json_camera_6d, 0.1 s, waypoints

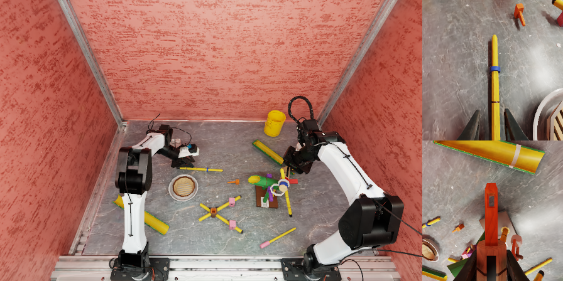R 304 107 838, -19 43 88, 83 55 -9, 28. L -91 109 988, 72 47 51, -8 78 -62, 28. Camera 883, 1 -63 -77
{"right": {"position": [0.304, 0.107, 0.838], "rotation": [0.527, -0.710, 0.466, 0.827, 0.554, -0.092], "gripper": 0.028}, "left": {"position": [-0.091, 0.109, 0.988], "rotation": [0.689, -0.407, -0.600, -0.077, 0.782, -0.619], "gripper": 0.028}}

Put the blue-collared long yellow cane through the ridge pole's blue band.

{"right": {"position": [0.303, 0.106, 0.837], "rotation": [0.537, -0.705, 0.463, 0.823, 0.560, -0.101], "gripper": 0.000}, "left": {"position": [-0.073, 0.127, 1.005], "rotation": [0.690, -0.412, -0.595, -0.080, 0.774, -0.629], "gripper": 0.028}}
